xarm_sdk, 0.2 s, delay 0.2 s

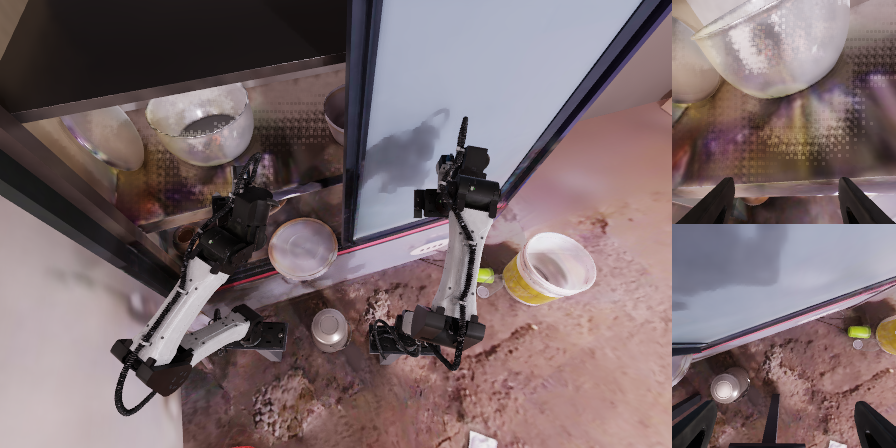R 272 -275 760, 49 -2 -87, -1 -100 1, 94. L 262 238 802, 82 48 -30, 37 -85 -37, 69. Camera -173 -33 1393, 52 2 -85, 3 -100 0
right.set_servo_cartesian([271.7, -275.3, 759.6, 179.1, -29.6, 0.0])
right.set_gripper_position(849)
left.set_servo_cartesian([261.9, 237.6, 802.1, -129.7, -61.6, -23.3])
left.set_gripper_position(627)

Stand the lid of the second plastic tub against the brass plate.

right.set_servo_cartesian([271.6, -275.2, 759.8, 179.1, -29.6, 0.0])
right.set_gripper_position(850)
left.set_servo_cartesian([241.7, 203.1, 747.5, -119.5, -50.2, -35.0])
left.set_gripper_position(633)
